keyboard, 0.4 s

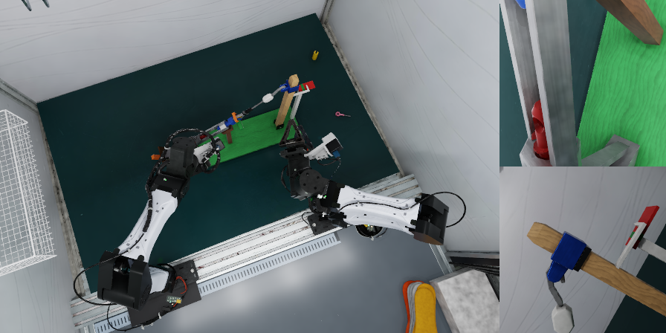R 126 813 319, -5 -4 100, 48 87 6, 58. L -168 962 307, 13 73 68, 48 55 -68, 63. Camera 1093, 0 97 25, 100 0 0

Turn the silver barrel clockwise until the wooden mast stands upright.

L> f7 w5 i14 q3 j2
